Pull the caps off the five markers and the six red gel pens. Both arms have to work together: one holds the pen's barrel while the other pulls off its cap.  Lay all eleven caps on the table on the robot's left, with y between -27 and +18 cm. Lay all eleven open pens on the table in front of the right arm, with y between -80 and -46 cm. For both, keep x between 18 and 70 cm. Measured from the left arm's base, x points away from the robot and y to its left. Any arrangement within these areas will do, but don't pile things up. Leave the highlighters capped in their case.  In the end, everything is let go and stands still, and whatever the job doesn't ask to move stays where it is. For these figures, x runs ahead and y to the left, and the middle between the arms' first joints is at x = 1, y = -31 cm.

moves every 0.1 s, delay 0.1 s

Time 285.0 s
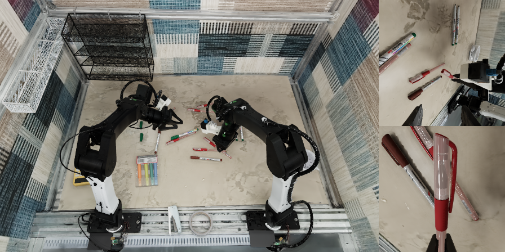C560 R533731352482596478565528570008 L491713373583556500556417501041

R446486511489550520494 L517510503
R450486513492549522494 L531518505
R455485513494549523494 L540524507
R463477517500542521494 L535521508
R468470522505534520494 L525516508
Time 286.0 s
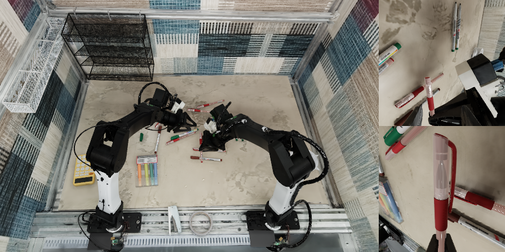C560 R514732353443582492582556497008 L505721375583556499556417501041

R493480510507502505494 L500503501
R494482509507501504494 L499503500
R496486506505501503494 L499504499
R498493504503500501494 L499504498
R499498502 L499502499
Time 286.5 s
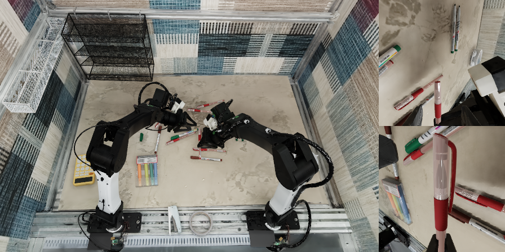C560 R512728355440580498580560499008 L506721375583555500555417501041

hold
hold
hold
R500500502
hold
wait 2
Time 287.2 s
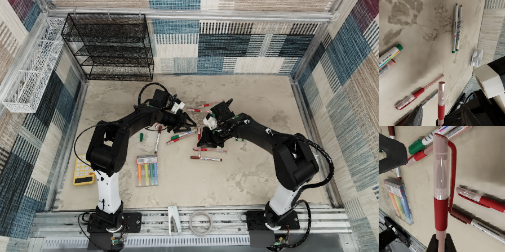C560 R512727355439579498579561499008 L505722375583555499555417502041

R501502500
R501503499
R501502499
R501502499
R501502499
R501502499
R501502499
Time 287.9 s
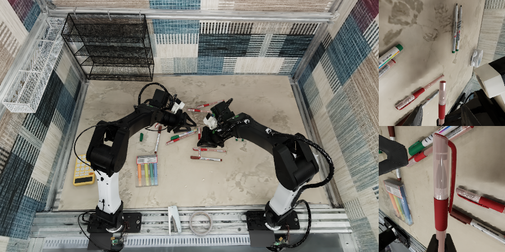C560 R512727356440580498580560499008 L505722375583555499555417502041

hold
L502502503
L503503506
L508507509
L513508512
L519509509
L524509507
